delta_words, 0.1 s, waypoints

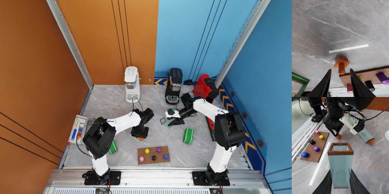R 146 758 421, -77 61 -19, -25 -1 97, 36. L -39 835 355, 0 100 -4, 98 -1 -21, 44. Camera 877, 0 76 64, 100 0 0

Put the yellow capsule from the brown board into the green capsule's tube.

R down 1 away 1 ccw 1 close 36 L right 6 up 39 near 3 tipaway 1 tipright 1 open 1
